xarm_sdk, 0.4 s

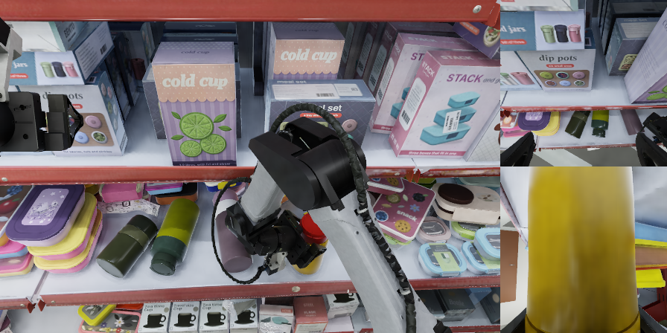R 343 -170 119, 37 -78 -50, 90 43 -1, 81. L 269 271 514, 83 -1 -55, -2 -100 0, 93. Camera -86 3 757, 73 -3 -68, -3 -100 1
right.set_servo_cartesian([342.8, -169.8, 118.5, -178.8, 60.1, 116.6])
right.set_gripper_position(736)
left.set_servo_cartesian([269.0, 270.5, 514.1, 179.8, -56.3, -0.7])
left.set_gripper_position(850)

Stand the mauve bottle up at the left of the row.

right.set_servo_cartesian([343.0, -169.5, 118.6, -178.4, 60.2, 116.9])
right.set_gripper_position(850)
left.set_servo_cartesian([269.1, 270.5, 514.2, 179.8, -56.4, -0.7])
